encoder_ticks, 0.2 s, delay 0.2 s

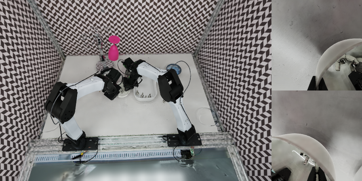R joints 37 131 107 -56 -22 32, 344 36 61, -11 40 -91, 10 -91 -41, 6. L joints -34 98 64 -39 2 -83, 298 103 68, 20 -18 -96, 73 -63 27, 6. Camera -184 -2 891, 53 -3 -85, -4 -100 1
2469,3535,3265,1411,1795,2414,6,1660,3164,2771,1605,2067,1104,6

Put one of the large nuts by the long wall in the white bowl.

2477,3515,3263,1417,1787,2412,21,1660,3164,2771,1607,2067,1104,0
